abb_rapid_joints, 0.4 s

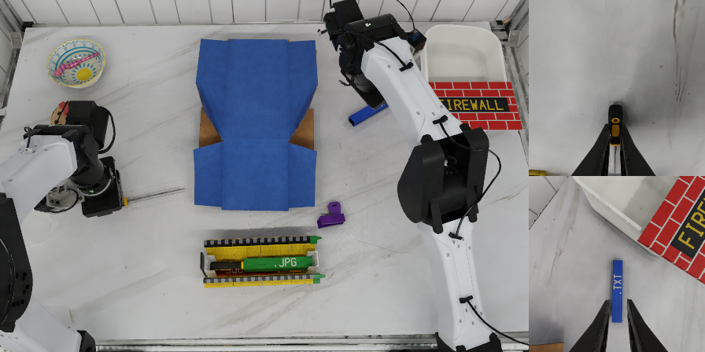R joints 18 145 138 -76 29 73, 516 -225 78, 26 -42 -87, -84 -54 1, 24. L joints -1 102 62 -50 1 -106, 305 296 16, 1 -1 -100, 97 25 0, 14. Camera -7 6 846, 40 0 -91, -1 -100 0
T_ROB_R: MoveAbsJ [17.7,144.7,138.3,-75.9,28.8,73.1], vmax, fine, tool0;
T_ROB_R: g_MoveTo 24.5;
T_ROB_L: MoveAbsJ [-1.0,102.1,62.4,-49.5,0.5,-106.1], vmax, fine, tool0;
T_ROB_L: g_MoveTo 14.3;

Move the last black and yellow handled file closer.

T_ROB_R: g_MoveTo 25.0;
T_ROB_L: MoveAbsJ [-1.0,101.9,62.3,-49.7,0.5,-106.2], vmax, fine, tool0;
T_ROB_L: g_MoveTo 41.9;
